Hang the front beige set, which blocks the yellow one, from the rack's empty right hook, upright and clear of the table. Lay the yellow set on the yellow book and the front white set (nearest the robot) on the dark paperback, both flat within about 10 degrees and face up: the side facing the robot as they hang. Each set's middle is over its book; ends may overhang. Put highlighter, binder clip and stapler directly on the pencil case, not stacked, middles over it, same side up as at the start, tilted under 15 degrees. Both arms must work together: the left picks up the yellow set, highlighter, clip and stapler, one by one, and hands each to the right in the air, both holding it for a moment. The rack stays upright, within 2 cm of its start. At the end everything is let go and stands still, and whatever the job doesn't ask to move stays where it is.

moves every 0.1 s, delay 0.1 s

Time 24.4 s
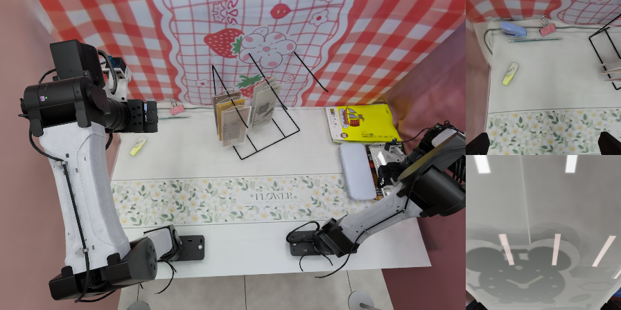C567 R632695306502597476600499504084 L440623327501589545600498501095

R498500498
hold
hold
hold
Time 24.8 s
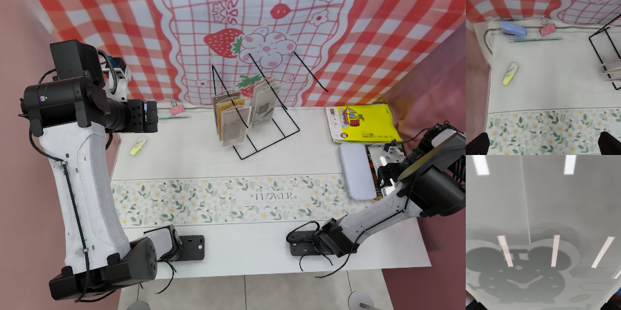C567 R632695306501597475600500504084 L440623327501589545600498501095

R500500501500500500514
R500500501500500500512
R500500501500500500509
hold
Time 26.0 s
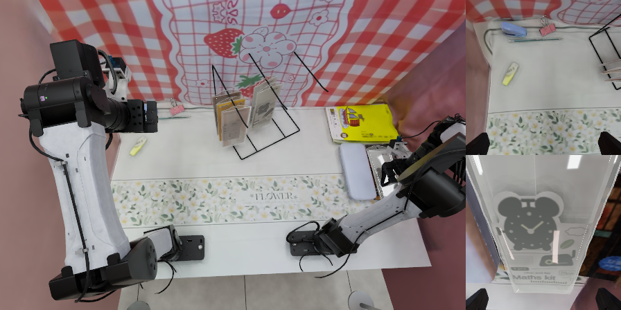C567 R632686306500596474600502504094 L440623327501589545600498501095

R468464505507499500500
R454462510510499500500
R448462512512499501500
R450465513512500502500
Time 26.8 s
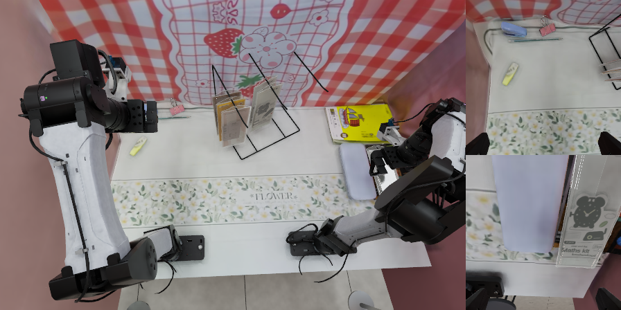C567 R612667309501599486600500510094 L440623327501589545600498501095

R457475512511501502500
R465478510510502502500
R466479509510503503500
R464479510510503503500
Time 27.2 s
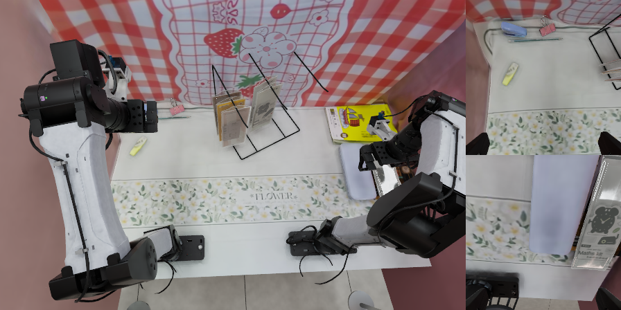C567 R601662311500600492599501512094 L440623327501589545600498501095

R458475512512502503500
R465478510511502502500
R466477510511503503500
R465477511512503503500
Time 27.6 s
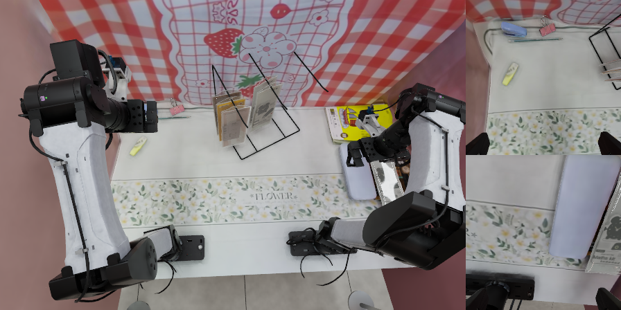C567 R591657313499600498599501514094 L440623327501589545600498501095

R459473514513502503500
R466475513513502502500
R467474513513504503500
R465475513513504503500
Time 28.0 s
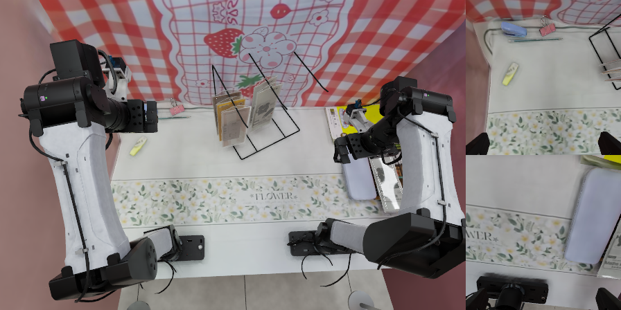C567 R580652315498600503599502517094 L440623327501589545600498501095

R459472515514503504500
R467475514514503504500
R468475513514504504500
R465475514514504504500
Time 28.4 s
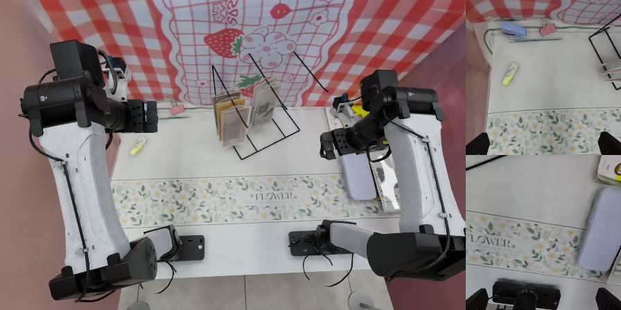C567 R569648317497599510598502518094 L440623327501589545600498501095

R458472516515503504500
R468474515514504504500
R470474515514505504500
R468474515515505504500
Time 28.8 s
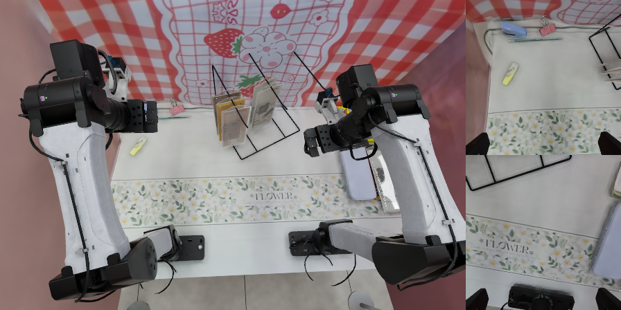C567 R557643319494599515598503521094 L440623327501589545600498501095

R460472517516503504500
R468475517515504504500
R469475520515505504500
R466476522515505504500
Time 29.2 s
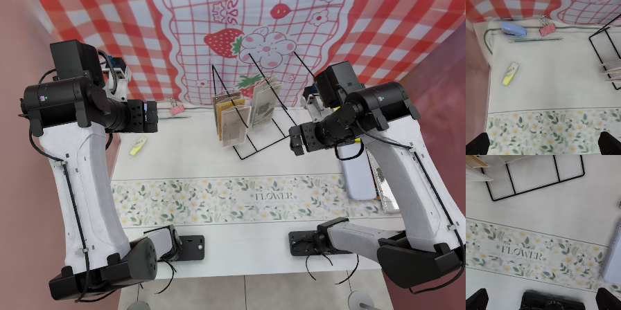C567 R547639319492597522597503523094 L440623327501589545600498501095

R459475524516504505500
R466477522515504505500
R467476522516505506500
R464475523516504506500
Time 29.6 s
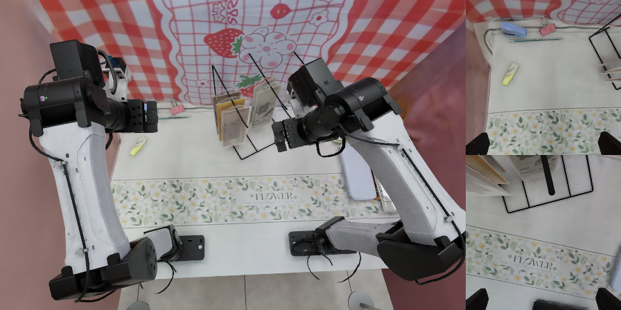C567 R537636322492596528597501524094 L440623327501589545600498501095

R456472523517503507500
R464475522515503507500
R464475522516504507500
R462474522516504507500
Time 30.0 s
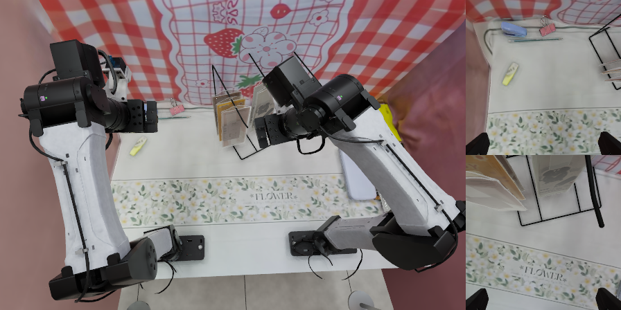C567 R526632324491593535597500526094 L440623327501589545600498501095

R454472523517503508500
R462475521515503508500
R465478522515504508500
R468480521514504508500
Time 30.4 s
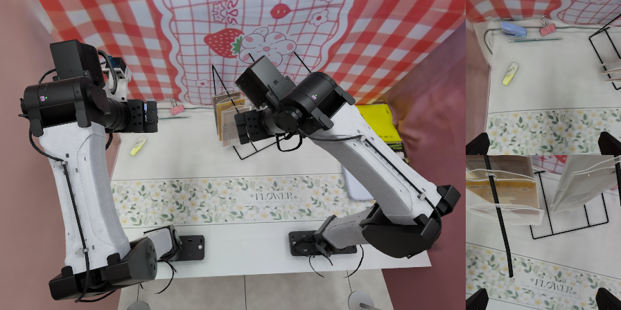C567 R515630327490590542596498527094 L440623327501589545600498501095

R465480521514503508500
R470481520513502509500
R477485520512503509500
R482488520511503509500
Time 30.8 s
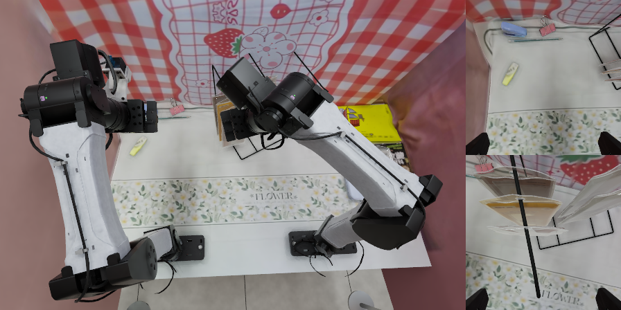C567 R507630330490588547596497527094 L440623327501589545600498501095

R484491520510503508500
R485495518508502507500
R486497517507502506500
R487494515507502506500
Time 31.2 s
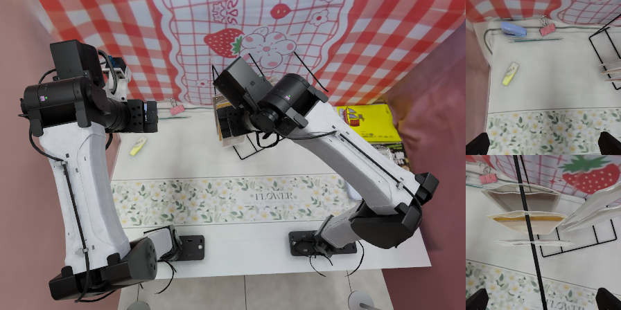C567 R505630333488586550597498526094 L440623327501589545600498501095

R488494514507502506500
R490494515507501506500
R491496515507502506500
R491494514506501506500
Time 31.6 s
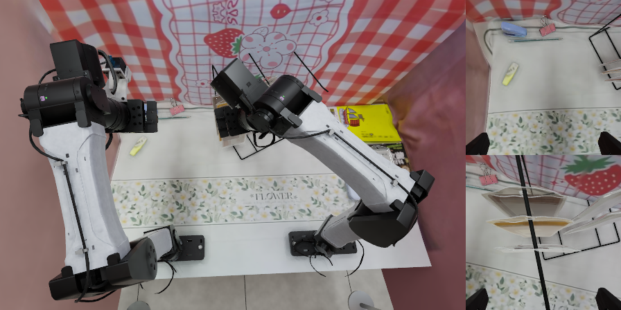C567 R504632334488586550597498526094 L440623327501589545600498501095

R491491512506501506500
R491489512507501506500
R491489511506501506500
R492489511506501506500
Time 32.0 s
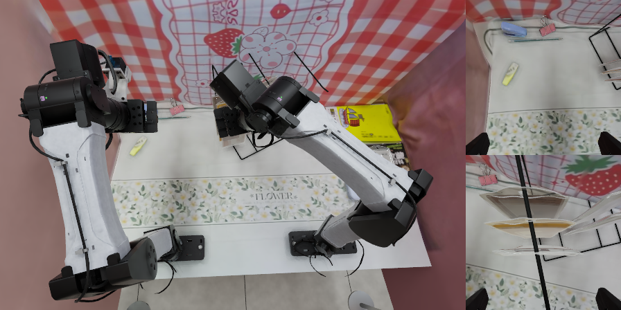C567 R504633334488586550597498526094 L440623327501589545600498501095

R492489510506501506500
R492489510506501506500
R492489510506501506500
R492489510506501506500
R492489510506501506500
R494490509506501505500
R496492507504501504500
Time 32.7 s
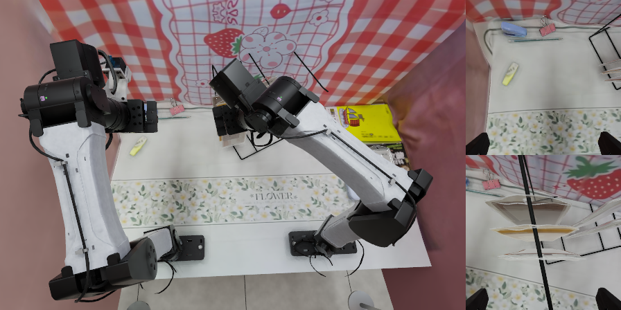C567 R502632336486584552597500526094 L440623327501589545600498501095

R498494504503501502500
R500495503
R500495502
R499495502
R499495502
R499495502
R499495502
R499495502
R499495502
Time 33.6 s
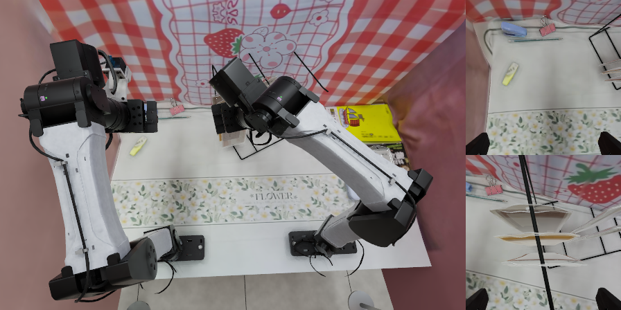C567 R502631337485583554597501525094 L440623327501589545600498501095

R499496501
R499496501
R499496500
R500497500
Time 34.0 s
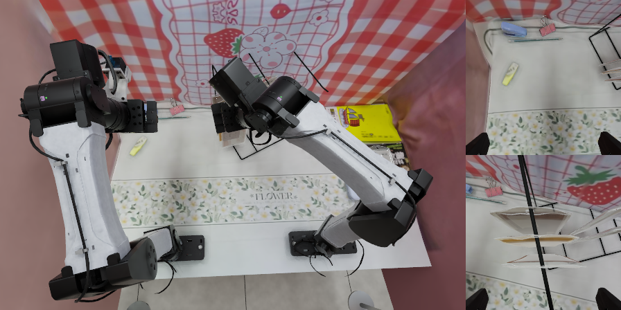C567 R502631337485583554597501525094 L440623327501589545600498501095

R500497500
R499497500
R500497500
R500497500
R500497500
R500497500
R500497500
R500497500
R499499501
R499502503
R498508508
R498514510
R498517509
R498519507
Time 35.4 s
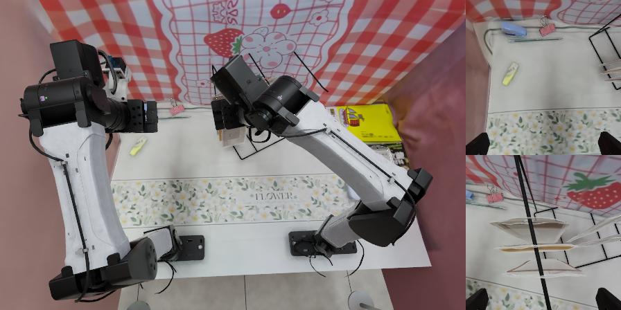C567 R501631340484581556597502524094 L440623327501589545600498501095

R496517507499499498500
R496518506498499498500
R496519506498499497500
R498519505498499497500
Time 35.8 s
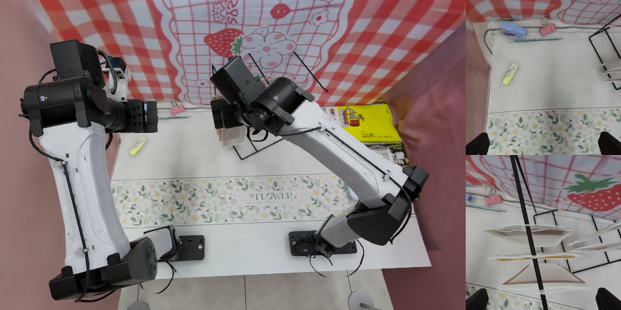C567 R500634342484581557597502524094 L440623327501589545600498501095

R499518505498499497500
R500518505498499498500
R500515504498499498500
R500514502498499498500
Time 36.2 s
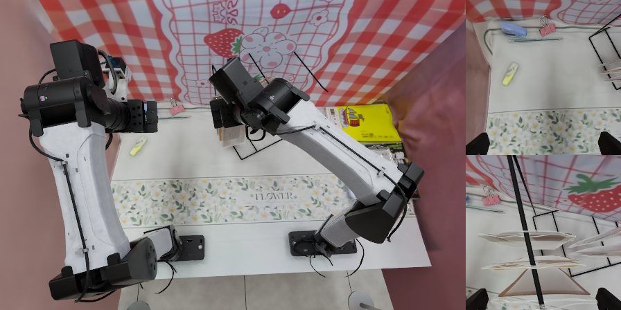C567 R500636343485581557597502523094 L440623327501589545600498501095

R499512500498499498500
R499512499497499498500
R499512499497499498500
R499512499497499498500
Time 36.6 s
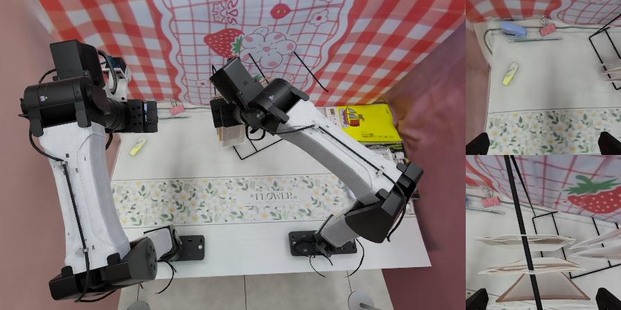C567 R500636344485580557597502523094 L440623327501589545600498501095

R500512498497499498500
R500511498497499498500
R500511498497499498500
R500511498497499498500
R500511498497499498500
R500511498497499498500
R500510498497499498500
R499508498
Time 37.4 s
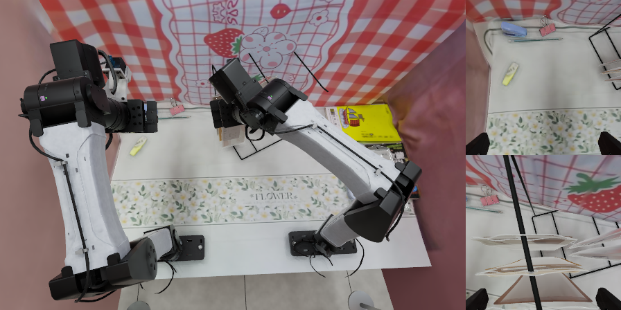C567 R500637344486581557597501523094 L440623327501589545600498501095

R500505499
R500503498
R500502498
R500502498
R500502498
R500502498
R500502498
R500502498
R500502498
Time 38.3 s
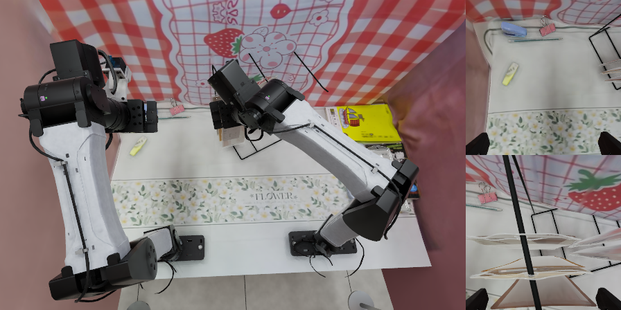C567 R500639344486582556597500524094 L440623327501589545600498501095

R500502498
R501502499
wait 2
R501500499500500499495
R501500499500500499495
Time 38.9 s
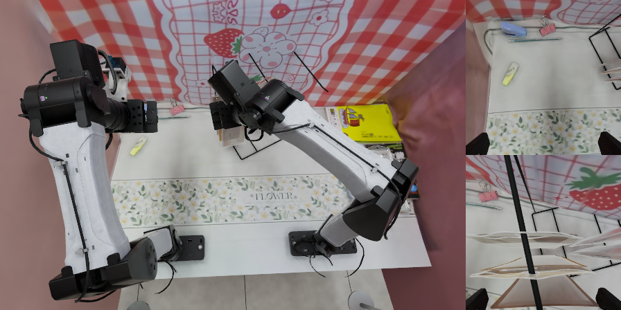C567 R500639344486582555597501524094 L440623327501589545600498501095

R501500499500500500494
R501500499500500500494
R501500499500500500494
R500498500501500500494
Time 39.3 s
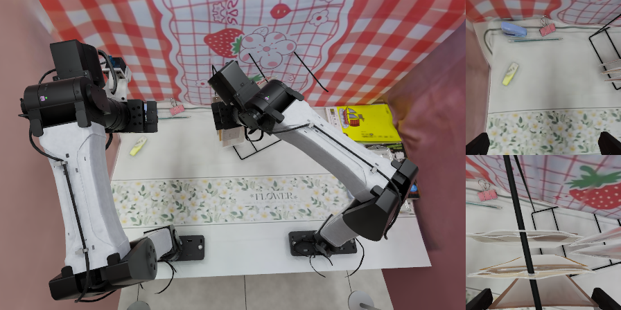C567 R500640344486582555597500524086 L440623327501589545600498501095

R500498500501500500494
R500498500501500500495
R500498500501500500495
R500498500501500500507
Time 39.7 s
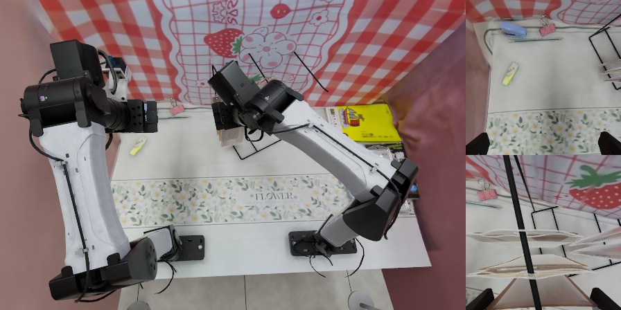C567 R500640344486582555597500524084 L440623327501589545600498501095

R500498500
R500498500
R500498500
R500498500
R501498500
R501498501
R501498501
hold
R500498500
R501498500
R501498501
R501498501
R502499499500500500505
R502499497
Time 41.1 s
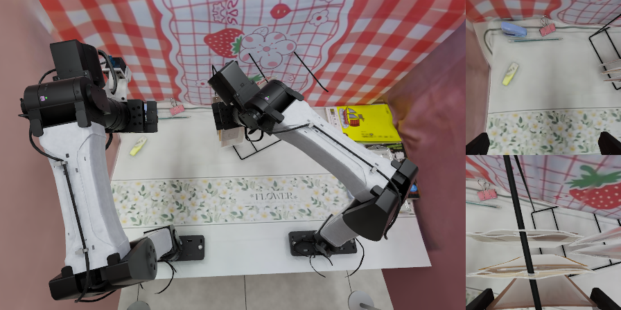C567 R500640344486582555597500524084 L440623327501589545600498501095

R505501492
R507502487499499499500
R510504482
R511504479498498498500
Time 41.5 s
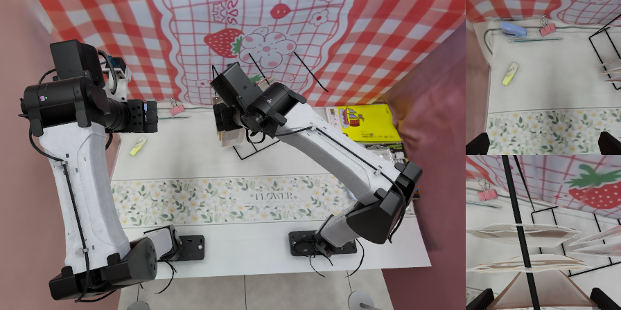C567 R501640343485582556597501524084 L440623327501589545600498501095

R512504477498498498500
R511504477498497498500
R511502478498497498500
R510500478498497499500
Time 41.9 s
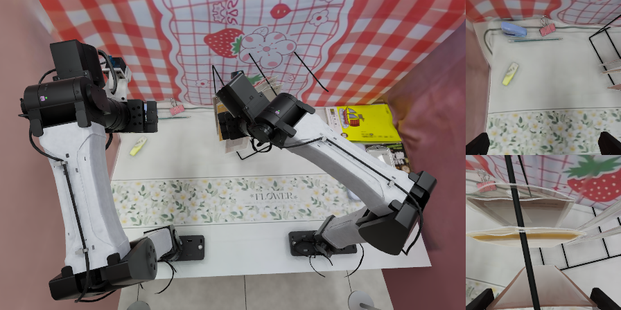C567 R504641337485582555596500526084 L440623327501589545600498501095

R510498477499497500500 L506500501
R510496477499497500500 L512500502501499500500
R510494477500497501500 L526499504502497500500
R510495478500497501500 L535498506503494500500
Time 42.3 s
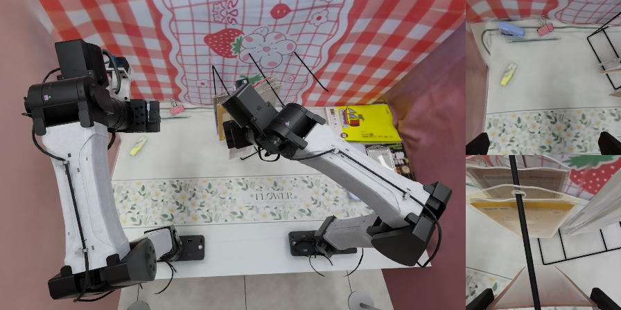C567 R507641332484582555596500529084 L443624327502589545600498500095

R508496482 L529497505503493501500
R510497482500497501500 L527497506504490501500
R511498482500497501500 L527497507505488501500
R512496482500496502500 L530497508505489501500
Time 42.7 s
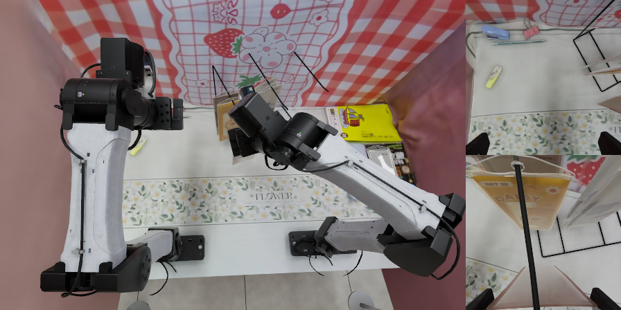C567 R510641327482582555595500531084 L456623329501589546600498501095

R518493489501496503500 L533497509505488500500
R524493497501495502500 L532498511505487501500
R528495502500495502500 L533497513505487501500
R531494509500495502500 L533494514506487501500
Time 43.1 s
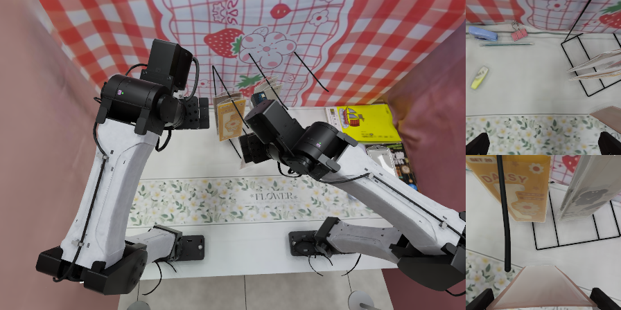C567 R517640324481582555594500533084 L469624330499588548600499504095

R531494512500493502500 L531492514507487501500
R532494515500492501500 L532493513507487501500
R519494510501492502500 L520495509505489501500
R517493510501491502500 L519496508504489501500
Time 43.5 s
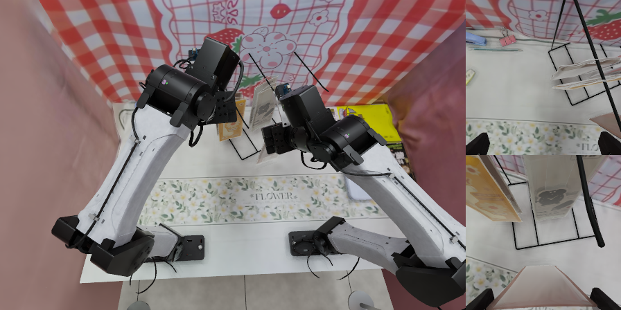C567 R531640329482582554595499532084 L483623334496585552599499510095

R520493511501490502500 L521496507504489502500
R528492516502491503500 L530495508504490502500
R519491512502492502500 L522498505503492503500
R516490512503490503500 L513502506502492503500
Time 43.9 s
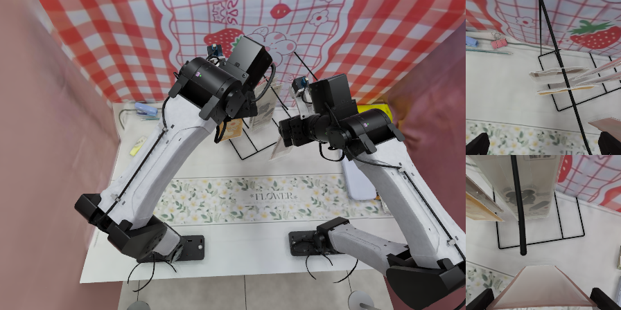C567 R542640334483583553594499533084 L493622336494584554599497516095

R517489514503490503500 L507503506503492503500
R527489520502491503500 L511503508503493503500
R518488517503492502500 L510503507503494503500
R515488515503490502500 L504507509502495503500
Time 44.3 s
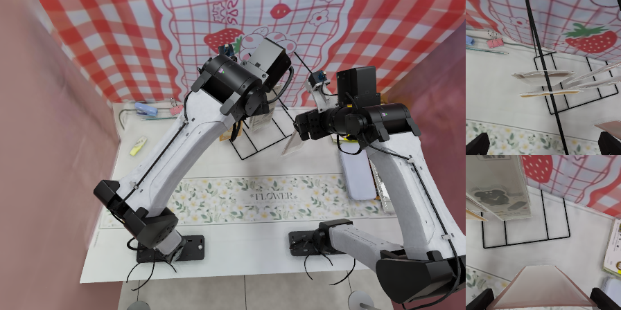C567 R552640339482583552593498536084 L498623338491583555598497521095

R516488514502490503500 L498508509502496503500
R520488516502491503500 L496509510502497503500
R519489515502493503500 L496511511502497503500
R510490512502492503500 L496510510502498503500
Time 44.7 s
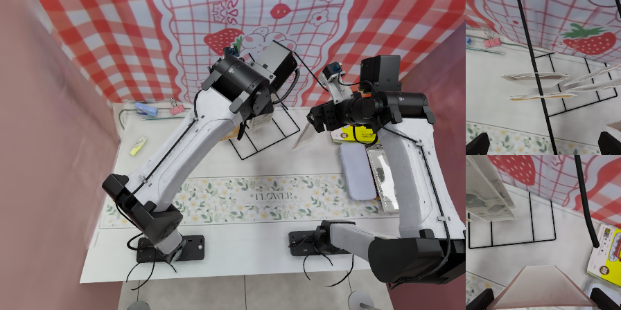C567 R561640344480583552592498539084 L500625340490583555597497522095

R505490511502492503500 L495507509502498503500
R503489512502493503500 L494505508502498503500
R501490510502494504500 L494503507502498503500
R500491508502495504500 L493503506502498503500
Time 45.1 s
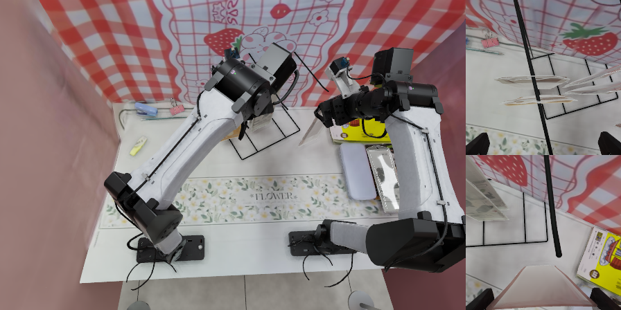C567 R565639348479584551590497543084 L501628341490583555597497523095

R500491507502496504500 L493504506501498504500
R498491506502496504500 L493503505501498504500
R496490508502497504500 L493502505501499504500
R494490509501497504500 L493502504501499504500
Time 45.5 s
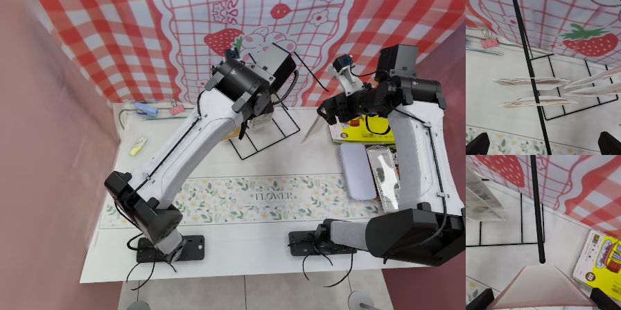C567 R567639349478583550590497544084 L501628341490583555597497523095

R493490509501497504500 L493502504501499504500
R493491506501497504500 L493502504501499504500
R493492503501498504500 L493503504501498504500
R493492501502498504500 L493503504501498504500
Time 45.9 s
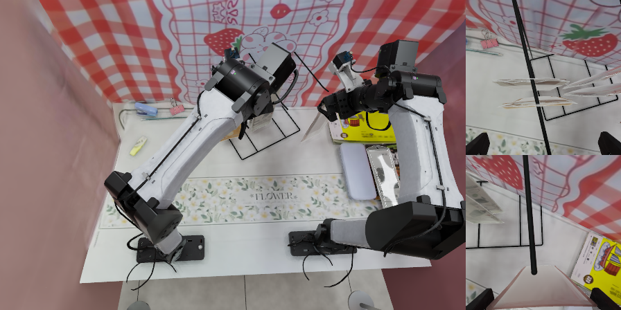C567 R567639351478584550590497544084 L501628342490583556597497523095

R493492502502498504500 L493502504501498504500
R493492502502498504500 L493503504501498504500
R493492502502498504500 L493503504501498504500
R493492502502498504500 L493502504501498504500
R493492502502498504500 L493503504501498504500
R493492502502498504500 L493503504501498504500
R494492502502498503500 L493503504501498504500
R496493501501499503500 L493503503501498504500
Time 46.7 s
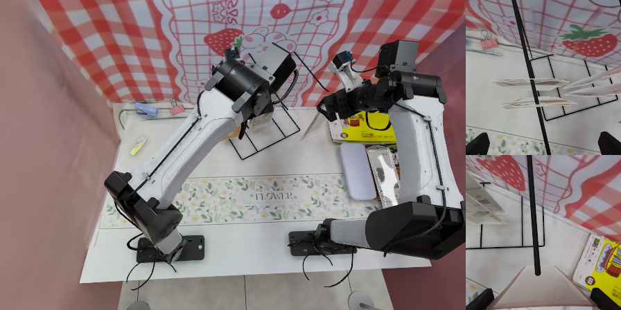C567 R567638351476583550589498545084 L501628342490582556597497523095

R498496501 L493503504501498504500
L494502503501499503500
L495501503
L495501503
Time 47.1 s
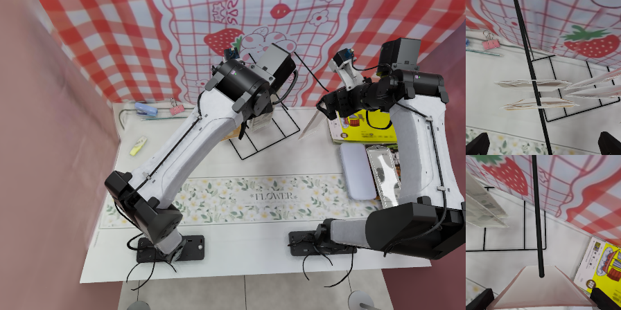C567 R566637352474582551589499546084 L500628342489582556597498523095

L495500502
L495500502
L495501502
L495501502
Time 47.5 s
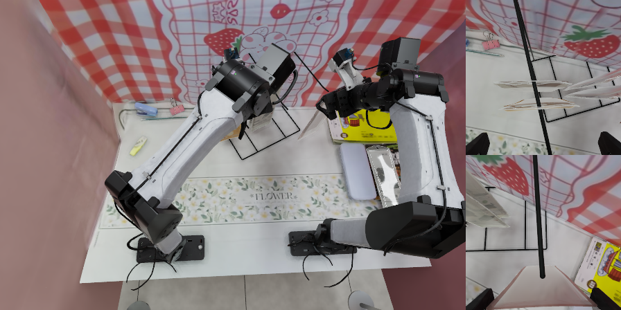C567 R566637352474582551589500546084 L500628342489582556597498523095

L495501502
L495500502
L495499502
L496499501
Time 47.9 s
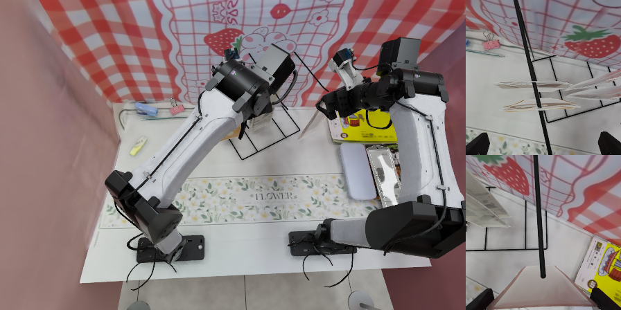C567 R566637352474582551589500546084 L500629342488582556597498523095

L497499500
L498500500
L498500500
hold
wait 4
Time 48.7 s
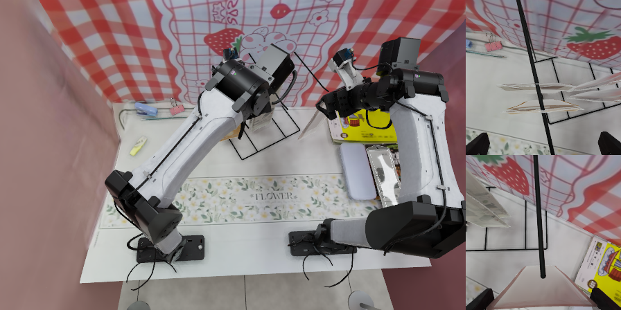C567 R566637352474582551589500546084 L499629343487582556597499524095

hold
R499500501
R499501502
R497502505500499500500
R497502507
R497501507500499500500
